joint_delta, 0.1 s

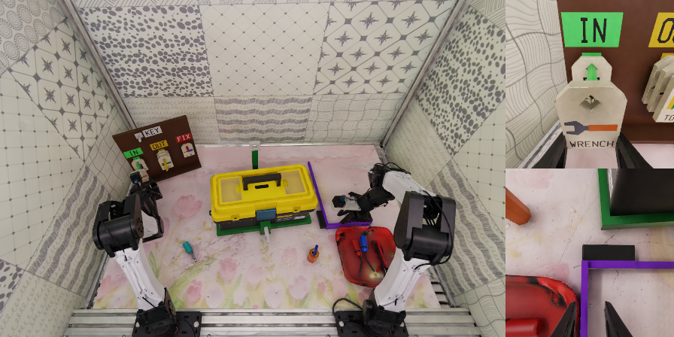R joints -11 111 77 -68 -31 -109, 321 -279 65, -6 54 -84, 100 8 -2, 28. L joints 18 120 42 72 -6 1, 471 475 96, 91 40 -11, 40 -91 0, 45. Camera -107 29 895, 62 2 -78, 0 -100 -2

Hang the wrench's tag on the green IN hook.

R500500500500500500499 L500506512491499499455
